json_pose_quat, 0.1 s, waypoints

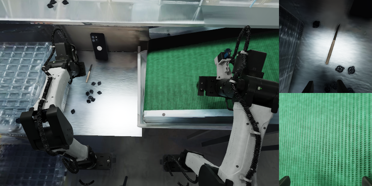R 276 -277 312, 49 0 -87, -1 -100 -1, 94. L 427 319 148, 47 15 -87, 22 -97 -4, 31. Camera 7 -5 843, 40 0 -92, 2 -100 1
{"right": {"position": [0.276, -0.277, 0.312], "rotation": [0.004, -0.968, 0.007, -0.251], "gripper": 0.094}, "left": {"position": [0.427, 0.319, 0.148], "rotation": [0.049, -0.961, -0.102, -0.252], "gripper": 0.031}}

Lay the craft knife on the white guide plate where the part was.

{"left": {"position": [0.458, 0.315, 0.093], "rotation": [0.002, -0.967, 0.003, -0.256], "gripper": 0.032}}
